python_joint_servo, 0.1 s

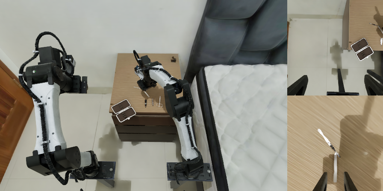R joints 24 132 110 -52 -3 -12, 466 -13 529, 23 16 -96, 60 -80 1, 27. L joints 14 76 98 -84 5 11, 270 280 792, 47 2 -88, 3 -100 0, 94. Camera -157 -20 1374, 56 1 -83, 2 -100 0
right.servo_j([0.422, 2.308, 1.921, -0.905, -0.051, -0.212])
right.gripper.move(0.027)
left.servo_j([0.240, 1.326, 1.709, -1.470, 0.094, 0.189])
left.gripper.move(0.094)

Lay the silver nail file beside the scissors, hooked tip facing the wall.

right.servo_j([0.417, 2.345, 1.874, -0.848, -0.058, -0.208])
right.gripper.move(0.028)
